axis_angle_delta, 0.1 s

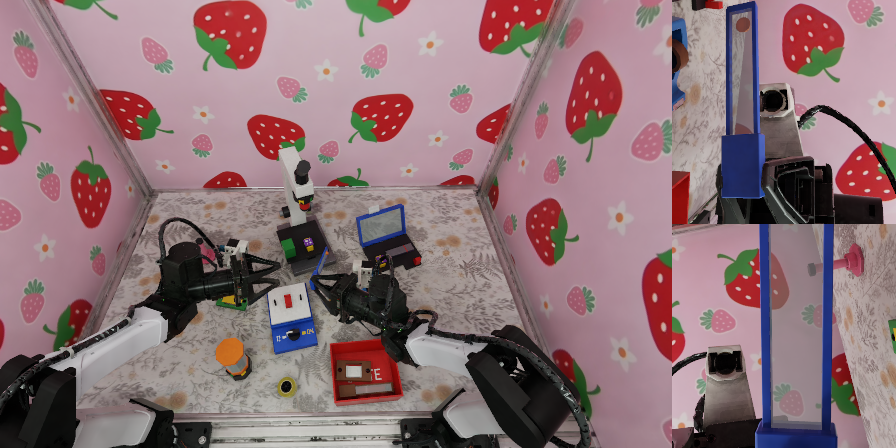R 275 -28 178, 54 83 -14, -21 -3 -98, 26. L 278 67 214, 29 -94 -18, 13 -15 98, 56. Camera -141 -67 884, 64 -1 -77, -2 -100 -1

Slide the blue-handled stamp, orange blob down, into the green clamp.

right position: -1.2 1.2 3.5; rotation: 0.72 -0.64 0.28 9.3; gripper: 1.5
left position: -0.1 -0.1 1.0; rotation: -0.34 -0.94 -0.01 2.9; gripper: 5.6
